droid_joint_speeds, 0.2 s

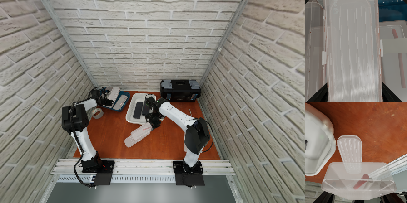R joints 38 104 89 -71 -19 95, 245 -44 148, -17 30 -94, -84 -54 -2, 68. L joints 13 124 86 -12 18 28, 548 378 63, 66 -16 -73, -33 -94 -9, 79. Camera -47 -57 800, 63 0 -78, 0 -100 1

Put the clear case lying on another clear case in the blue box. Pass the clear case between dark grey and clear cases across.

[0.00, 0.04, 0.02, -0.02, 0.00, 0.00, 0.52, 0.01, 0.00, 0.00, -0.01, 0.01, 0.01, 0.44]
